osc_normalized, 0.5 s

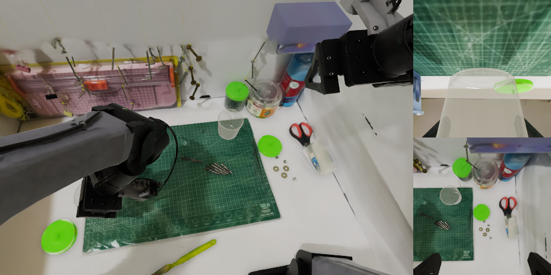R 280 -280 310, 48 -2 -88, 0 -100 2, 92. L 224 177 68, 1 61 -79, -100 0 -1, 68. Camera 50 -14 558, 50 -14 -85, -16 -98 6

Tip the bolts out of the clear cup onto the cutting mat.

[0.000, 0.000, 0.000, 0.000, 0.000, 0.000, -1.00, -0.003, 0.016, -0.028, 0.021, 0.008, -0.006, -0.37]
